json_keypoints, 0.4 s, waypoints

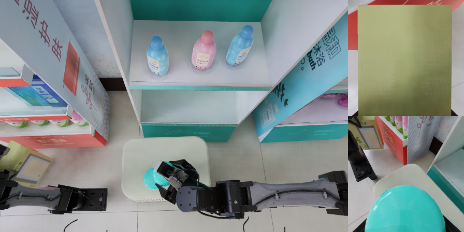R 67 -7 207, 43 66 -61, 84 -54 1, 74. L 109 582 48, 34 -17 -92, -43 -90 1, 69. Camera -11 -11 955, 34 -3 -94, -1 -100 3
{"right": {"points": [14.9, -86.6, 279.7, 27.5, 18.3, 205.9, 106.7, -32.4, 207.3]}, "left": {"points": [68.1, 602.8, 159.4, 90.1, 542.4, 48.8, 127.9, 622.5, 48.0]}}

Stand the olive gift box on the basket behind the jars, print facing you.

{"right": {"points": [12.6, -87.5, 280.7, 32.5, 12.8, 206.7, 98.2, -29.7, 208.2]}, "left": {"points": [67.1, 603.5, 159.3, 93.5, 550.2, 49.1, 124.1, 614.9, 48.4]}}
